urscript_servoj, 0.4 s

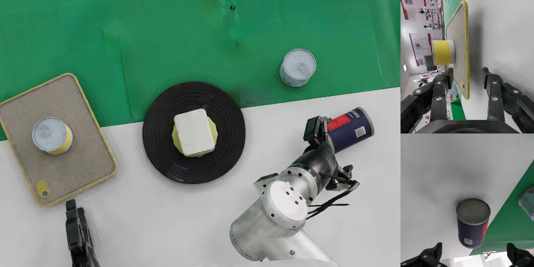R joints 17 4 -126 92 138 90 -157, 347 -293 114, 38 -58 -71, 92 30 25, 103. L joints 4 -11 119 -35 -45 -65 9, 285 288 44, 94 17 -31, -30 -6 -95, 45. Camera 197 23 1196, 19 -2 -98, -13 -99 0
servoj([0.3002, 0.0619, -2.2037, 1.5982, 2.4140, 1.5787, -2.7457]) # right
rq_move(35) # right
servoj([0.0630, -0.1848, 2.0768, -0.6065, -0.7863, -1.1334, 0.1652]) # left
rq_move(158) # left

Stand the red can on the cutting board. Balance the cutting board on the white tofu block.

servoj([0.3353, 0.0778, -2.1787, 1.4141, 2.4365, 1.4249, -2.6540]) # right
rq_move(34) # right
servoj([0.0366, -0.1847, 2.0763, -0.5881, -0.7866, -1.1166, 0.1615]) # left
rq_move(160) # left
